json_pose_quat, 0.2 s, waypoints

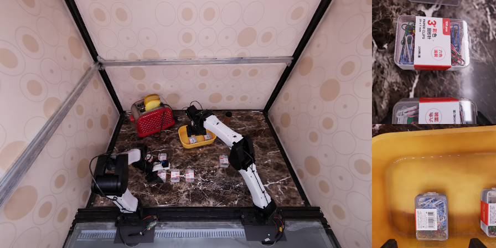R 442 7 104, 32 11 -94, 18 -98 -5, 63. L 208 201 20, -10 -62 -78, -99 0 13, 70. Camera -140 57 880, 65 0 -76, 0 -100 -1
{"right": {"position": [0.442, 0.007, 0.104], "rotation": [0.042, -0.981, -0.085, -0.167], "gripper": 0.063}, "left": {"position": [0.208, 0.201, 0.020], "rotation": [0.275, 0.681, -0.652, 0.187], "gripper": 0.070}}

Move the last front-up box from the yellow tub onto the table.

{"right": {"position": [0.448, 0.007, 0.090], "rotation": [0.032, -0.982, -0.080, -0.166], "gripper": 0.062}, "left": {"position": [0.207, 0.203, 0.018], "rotation": [0.276, 0.682, -0.651, 0.184], "gripper": 0.030}}
